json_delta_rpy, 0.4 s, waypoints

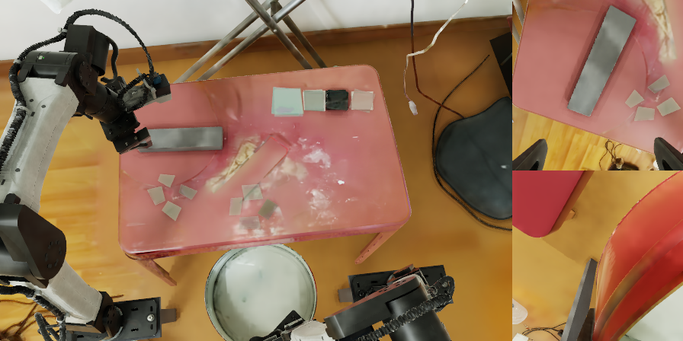R -80 -91 -104, -5 -7 -100, 79 61 -8, 4. L 375 203 158, 11 -24 -97, -93 -36 -2, 94. Camera 3 -9 856, 33 -3 -94, -11 -99 -1

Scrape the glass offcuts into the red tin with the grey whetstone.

{"right": {"position": {"x": 65.8, "y": 20.0, "z": 8.4}, "rotation": {"roll": 3.6, "pitch": -2.4, "yaw": 4.2}, "grip": 0.00}, "left": {"position": {"x": 29.5, "y": -56.3, "z": -38.0}, "rotation": {"roll": 0.1, "pitch": 1.9, "yaw": -25.7}}}
